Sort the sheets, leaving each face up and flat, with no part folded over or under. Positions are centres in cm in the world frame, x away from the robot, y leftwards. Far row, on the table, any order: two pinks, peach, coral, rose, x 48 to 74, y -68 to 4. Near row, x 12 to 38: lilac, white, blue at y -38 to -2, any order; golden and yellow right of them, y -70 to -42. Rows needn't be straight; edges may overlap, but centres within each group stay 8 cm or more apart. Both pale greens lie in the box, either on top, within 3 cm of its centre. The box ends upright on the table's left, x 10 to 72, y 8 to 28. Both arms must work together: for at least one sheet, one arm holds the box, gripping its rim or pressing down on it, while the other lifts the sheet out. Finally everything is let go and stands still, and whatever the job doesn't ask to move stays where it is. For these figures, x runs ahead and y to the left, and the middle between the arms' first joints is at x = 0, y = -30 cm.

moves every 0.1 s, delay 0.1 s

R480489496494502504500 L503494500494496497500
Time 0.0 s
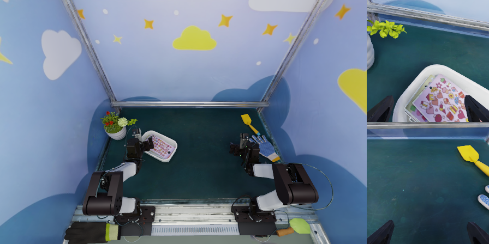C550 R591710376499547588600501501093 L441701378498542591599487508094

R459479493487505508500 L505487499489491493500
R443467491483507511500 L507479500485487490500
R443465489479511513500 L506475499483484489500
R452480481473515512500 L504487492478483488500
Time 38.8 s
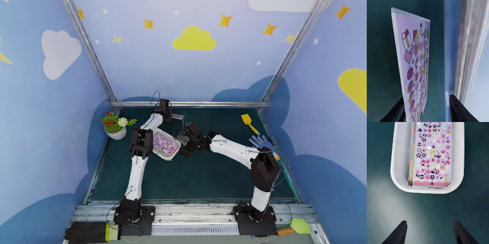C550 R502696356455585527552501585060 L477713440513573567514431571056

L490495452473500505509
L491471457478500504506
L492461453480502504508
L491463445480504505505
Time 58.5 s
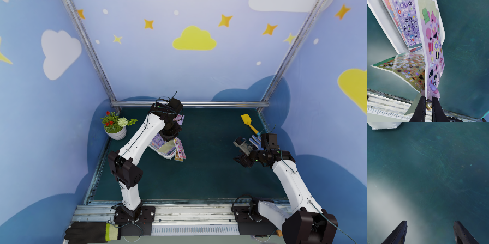C550 R579690342454578542568500574060 L491671355510598514586484549009

R502496479502483505500 L521507466501528513500
R484492486503485505500 L519509472501530514500
R486491492502490505500 L518513477501531516500
R489493494501494504500 L518517482500532517500
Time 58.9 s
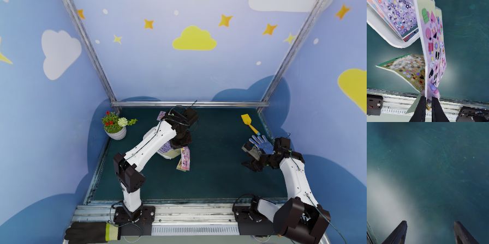C550 R585691337449577538560500580060 L502673344505599513598493520009

R491494495500496504500 L519517485501532517500
R493495496499498503500 L520514486501533516500
R495497497 L519512486502533516500
R498498499 L519511487502534516500
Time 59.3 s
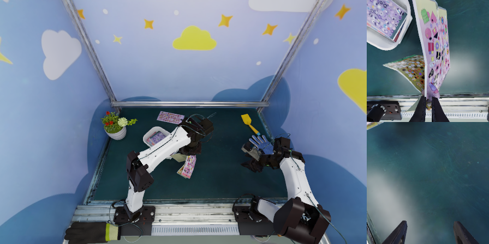C550 R583689336445576536556501583060 L513679338494599514598508483009

L517512486501534518500
L515512485501534519500
L514514484502534518500
L504508490501524514500
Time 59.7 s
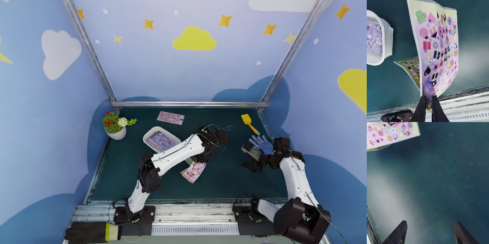C550 R583689336445575536556502583060 L522684333489597520587519454009

L495503496501514511500
L488498501501506508500
L486497503501503506500
L486497502500501506500
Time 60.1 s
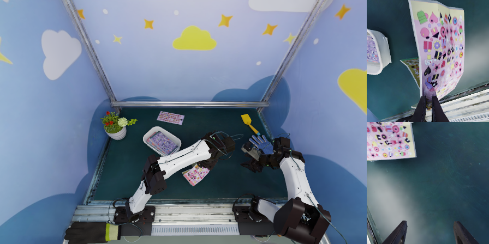C550 R583689336445575536556502583060 L525686331487596523577525441009

L487497502500501505500
L487498501499500505500
L488498499499500505500
L489498497499500504500
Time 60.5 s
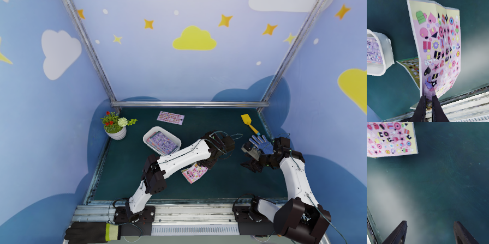C550 R583689336445575536556502583060 L525685332486596524576526441009

L490498495498500504500
L491499495498500504500
L491499494498500504500
L491499494498500504500
L491499494498500504500
L491499494498500504500
L491499495498500504500
L491499495498500504500
L490499495498499504500
R513479498502506502500 L491494501497491497500
R525458496504512504500 L491489508495483489500
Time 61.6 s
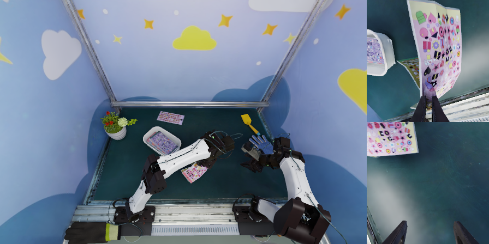C550 R583689336445575536557502582060 L524685333486596525576527441009

R534440493506517505500 L492484514494476482500
R529435488506515508500 L496480517494473477500
R524436484505514510500 L506481518495472473500
R521438483504513512500 L517485519496472471500
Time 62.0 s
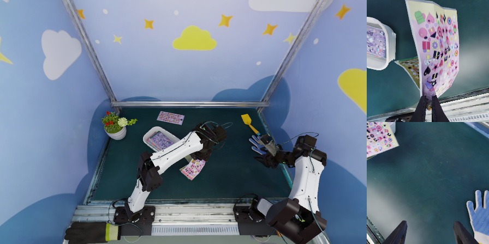C550 R598670337456572554574495568060 L519681338492598518589515458009

R519441488505515511500 L529492525497471469500
R506462491503509510500 L534495524500479473500
R493482493501503509500 L537496522504487477500
R486498494498499510500 L539494520507494480500
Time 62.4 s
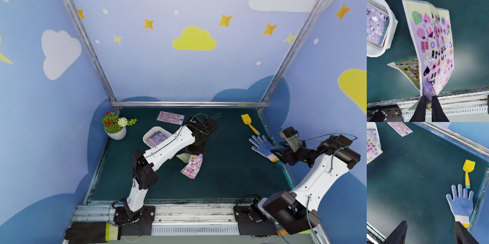C550 R608653335464566566584492554060 L516680340500600510598502481009

R488501495498499508500 L538494520508497481500
R490500496499499507500 L537493521508498482500
R491500497499499507500 L536494522509498482500
R492501497499499506500 L534493521509499484500
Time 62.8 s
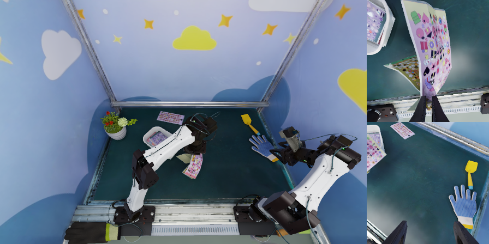C550 R607652334462565566584495554060 L518680339503600508599499485009

R493502496498499505500 L531494520509499486500
R494503496498499505500 L526493519508500488500
R494503496497500504500 L523494518508500489500
R494502496497500503500 L520494516507500491500
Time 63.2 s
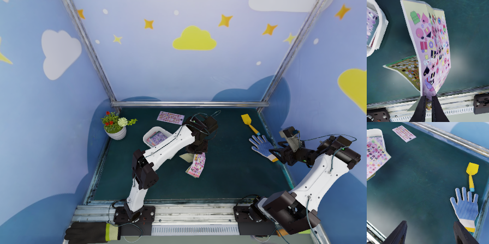C550 R606652334460564566584496554060 L521680341508599510599493486009

R495502496497500503500 L516495513506500493500
R496501495497500503500 L512496510505500494500
R496501495497500503500 L508497507504500496500
R495501495497500503500 L505498504502500498500
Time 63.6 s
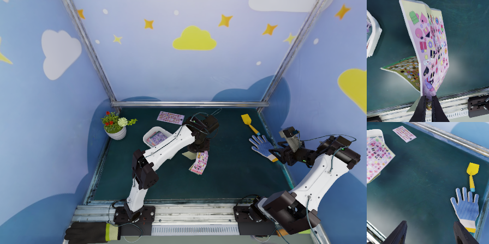C550 R606652334460564566584496554060 L525679344514598515598488486009

R495501496497500503500
R495501495497500503500
R496501495497500503500
R496501495497500503500
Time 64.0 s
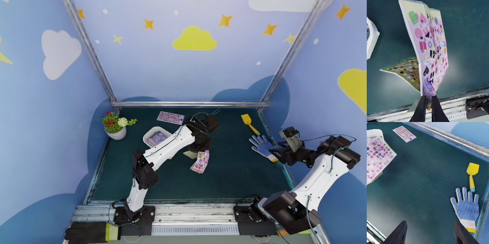C550 R606652334460564566584496554060 L526679344516598516598487486009

R495501496497500503500
R495501496497500503500
R495501496497500503500
R496501495497500503500 L498501500
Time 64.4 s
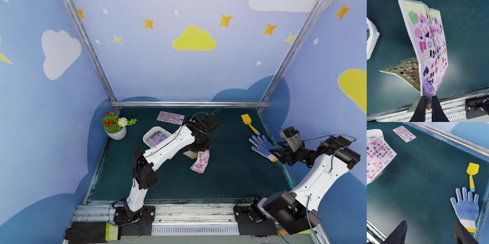C550 R606652334460564566584496554060 L526678345516597516598486486009

R496501495497500503500 L498501500
R496501495497500503500
R495501496497500503500
R495501496497500503500
R496501495497500503500
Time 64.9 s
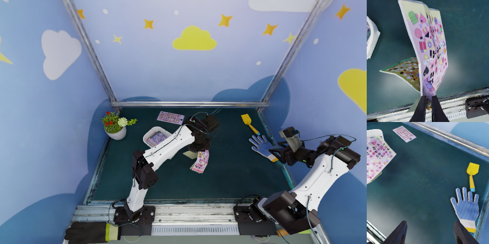C550 R606652335460564566584496554060 L525678344516598516598487486009

R496501495498500502500
R495501495498500502500
R495501495498500502500 L510501511500492493500
R495501495498500503500 L520501522499484485500
R495501495498500503500 L530501532498477478500
R495501495497500503500 L536502538497473474500
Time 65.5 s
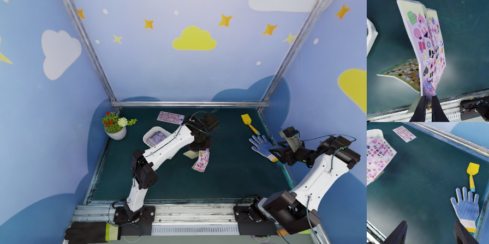C550 R606652335460564566584496554060 L527677347520596518598481493009

R494501496497500503500 L540505539496472473500
R494501496497499503500 L542507538496473472500
R494501496498499503500 L543509537496475473500
R495501495498500503500 L543510537497477475500
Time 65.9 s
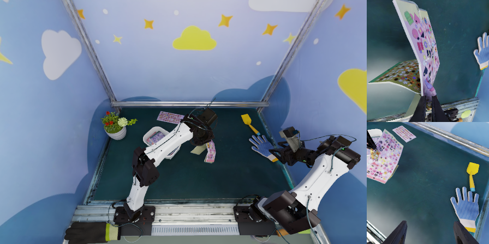C550 R606652334460564566584496554060 L536677358537590525589458520009

R495501496498500503500 L545512538499481477500
R494501496498499503500 L546514538500484480500
R494501496497500503500 L546515538501487482500
R495501496497500503500 L547513538502489483500
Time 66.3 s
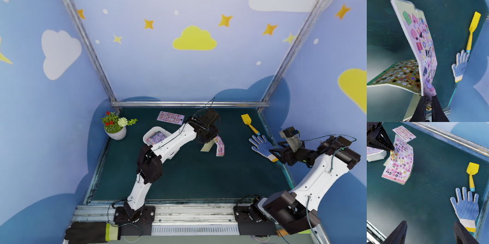C550 R606652334460564566584496554060 L547681368547583532574444537009

R495501496497500503500 L545509532504491484500
R495501496498500503500 L542506526505493485500
R495501496497500503500 L535508511505495489500
R495501496497500503500 L532510498504497491500
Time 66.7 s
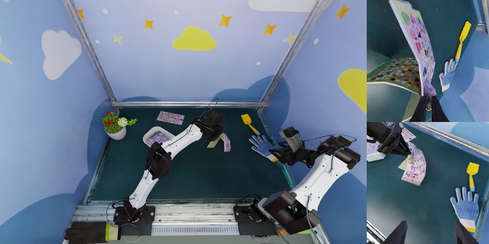C550 R606652334460564566584496554060 L558687376552577537564436543009

R495501496497500503500 L529512487503499494500
R495501496498500503500 L526516480501499497500
R495501496498500503500 L524512478
R495501496498500503500 L524510477501499499500
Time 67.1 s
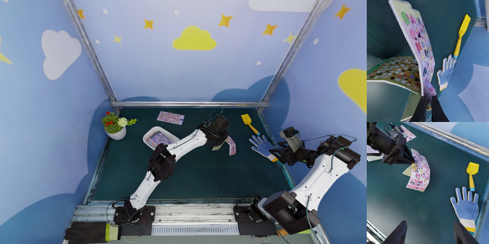C550 R606652334460564566584496554060 L566691371554575538562434543009

R495501496498500503500 L521512476500499500500
R495501496498500503500 L520513475499498501500
R495501496498500503500 L515517474
R495501496498500503500 L510520472498498502500
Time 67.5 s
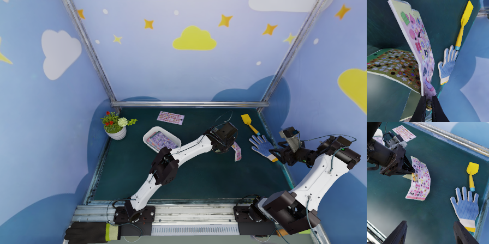C550 R606652334460564566584496554060 L573692361554575538562434542009

R495501496498500503500 L503523471498498503500
R495501496497500503500 L498519471498498503500
R495501496497500503500 L492510474499498501500
R495501496497500503500 L488501476500498500500
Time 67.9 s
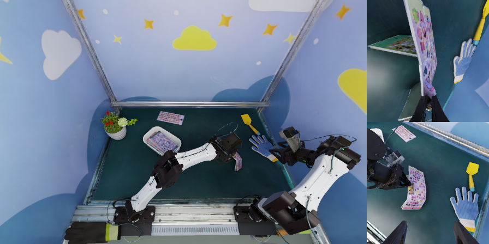C550 R606652334460564566584496554060 L573701351549580535566440546009

R496501496497500503500 L482504478499499501500
R496501496497500503500 L481508480499499501500
R496501496497500503500 L479510482499499501500
R496501496497500503500 L479509484499499500500
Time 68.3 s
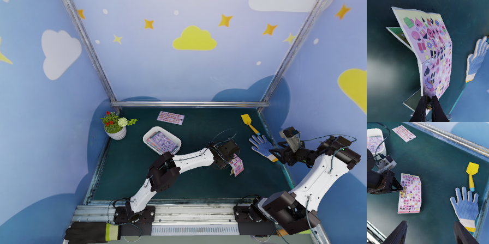C550 R606652334460564566584496554060 L565707343543584532569446548009

R496501496497500503500 L481509484499500499500
R495501496498500503500 L483509485499500499500
R495501496498500503500 L484511485499500499500
R495501496498500503500 L484514484499501500500
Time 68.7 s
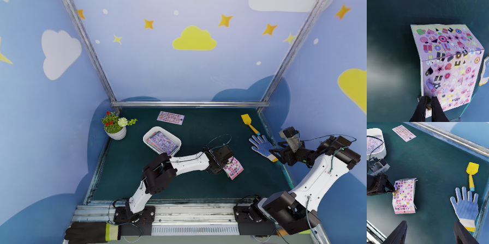C550 R606652334461564566584496554060 L558712339540587530570450550008

R495501496498500503500 L485518484499501501500
R495501496498500503500 L486521485
R495501496498499503500 L493513490
R495501497498499503500 L498505494
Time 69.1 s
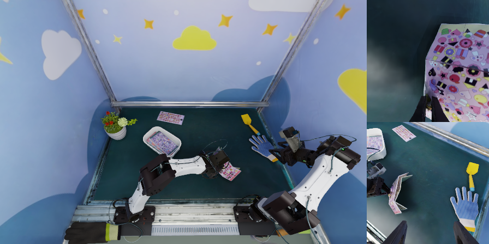C550 R606652334461564566584496554060 L551720334536589528573454551008

R495501496498500504500 L503495498501500497500
R495501496498500504500 L503494499501500497500
R495501497497500504500 L502495499
R494501497497500504500 L502494499
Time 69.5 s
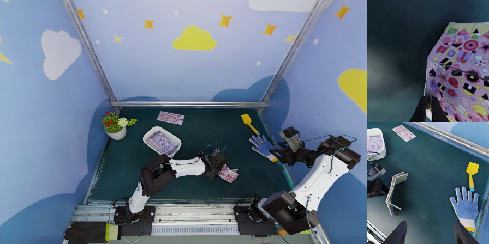C550 R606652334461564566584496554060 L552721334537589528572454551008

R494501496498500504500 L502495498
R495501496498500503500 L501496498
R495501496498500503500 L500499499
R494501496498500503500
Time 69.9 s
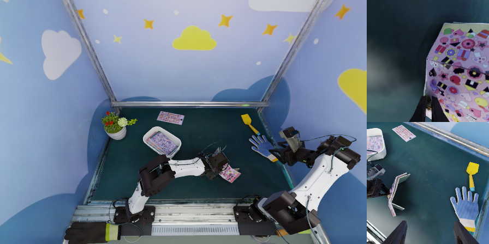C550 R606652334460564566584496554060 L553719334539587529571451551008

R494501496498500503500 L498502500
R494501496498500503500 L498502500
R495501496498500503500
R495501496498500503500
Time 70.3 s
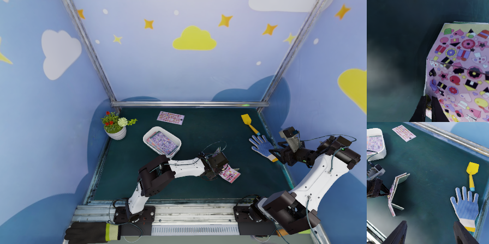C550 R606652334460564566584496554060 L552719333539587529571452551008

R495501496498500503500
R494501496498499503500
R494501496498500503500 L503500507
R495501496498500503500 L506500514501500499500
R495501496498500503500 L510500520
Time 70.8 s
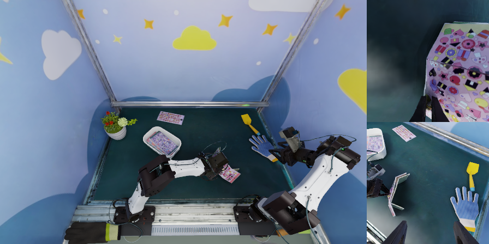C550 R606652334460564566584496554060 L553719334539587529571451551008

R495501497498500503500 L513501526501501498500
R495501497498500503500 L515506526501502499500
R496501497498500503500 L514512523500502500500
R496500497498500503500 L517513520500503500500
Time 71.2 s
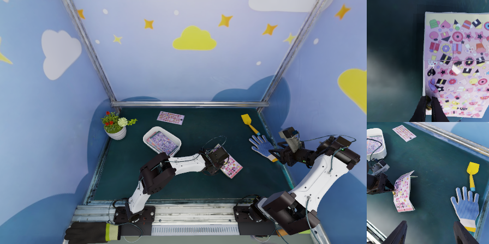C550 R606652334460564566584496554060 L556716341542585532568447551008

R496500497498500503500 L520513520500503500500
R496500497498500503500 L521512520501503499500
R496500497497500503500 L521513520
R496501497497500503500 L520513520500502500500
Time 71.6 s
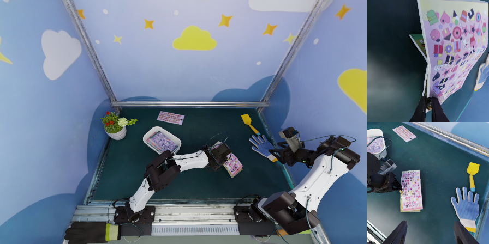C550 R606652334460564566584496554060 L562716347544583533567444549008

R496501497497500503500 L522512521500502500500
R497501497497500503500 L520512520500502500500
R497500497497500503500 L520513520500502500500
R496500496498500503500 L512514513
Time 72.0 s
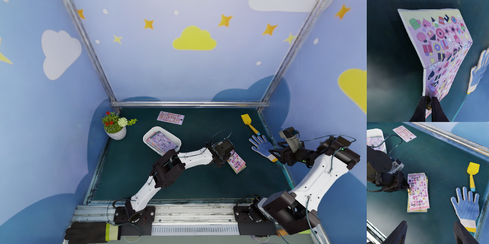C550 R606652334460564566584497554060 L569716353547581535565442548008

R496500496 L506515507499503502500
R495500495 L501515502499503503500
R494500496498500502500 L501514502499502502500
R494500496498500502500 L501514502499502502500
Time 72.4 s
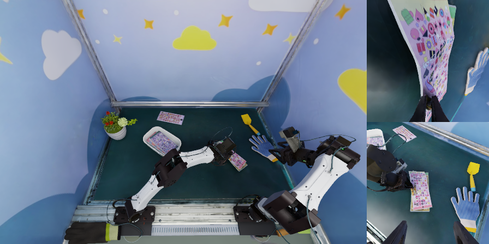C550 R606653334460564566584497554060 L571716355547581535565441548008

R495500496 L501514502499502502500
R495500495498500502500 L501513502499502502500
R495500496498500502500 L501508502
R495500496498500502500 L501502501
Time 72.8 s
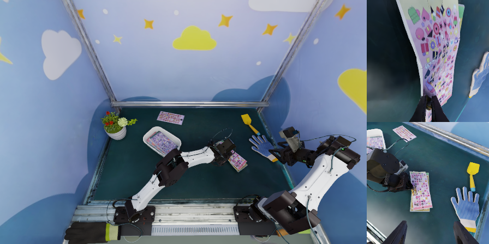C550 R606652334460564566584496554060 L570720355546582534567443548008

R496501496498500503500 L502497501
R496501496497500503500 L501497500
R496501496497500503500
R495501496497499503500
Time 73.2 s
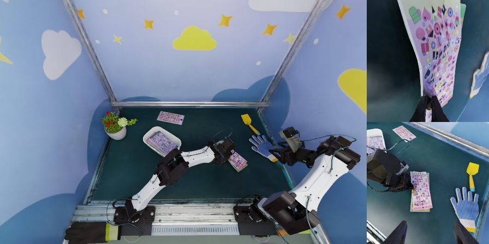C550 R606652334460564566584496554060 L571720356546582533567443547008

R496502496497500503500
R496503496497500503500
R496503496497500503500
R496503496497500503500 L497504498
R496502496497500503500 L494508496
R496502496497500503500 L496505497500500500517
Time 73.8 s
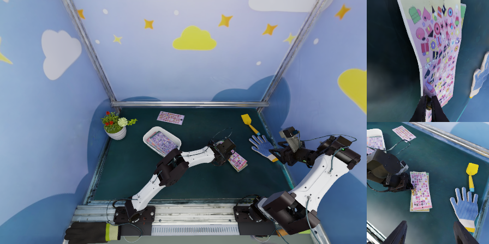C550 R606652334460564566584495554060 L571720356546582533567443547008

R495502496497500503500 L500498500500500499517
R483517505489499499494 L502488500502500496527
R471532514480498494494 L499485499503500495516
R466543523475499488491 L489476491505500492517
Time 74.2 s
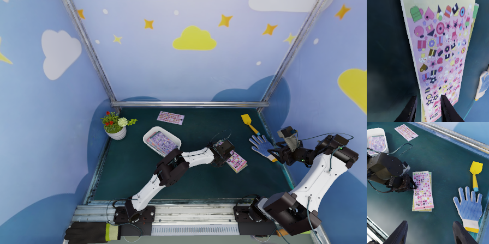C550 R601654334456567560582502558056 L569723355545583533568444548036

R482545536478504479494 L479463484507500490509
R495544550484508474491 L471454478508500488511
R498543561488509473494 L472449477510500486507
R496542562493509474492 L471448477511499484509
